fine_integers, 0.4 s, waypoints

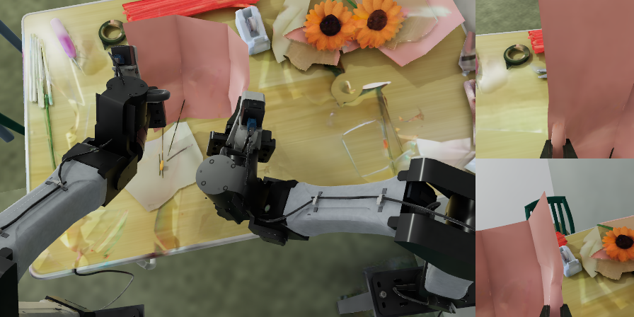R 321 -17 194, 98 -19 -7, -20 -97 -17, 9. L 405 161 147, 86 -5 -51, -6 -100 0, 8. Camera -25 22 852, 36 -3 -93, -13 -99 -2
32084,-1699,19378,22567,-4143,21352,850,40532,16141,14718,26997,-876,15477,839

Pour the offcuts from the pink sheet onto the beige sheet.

33568,-2697,18378,21752,-2370,21199,218,41870,15566,14118,27218,-641,15530,208
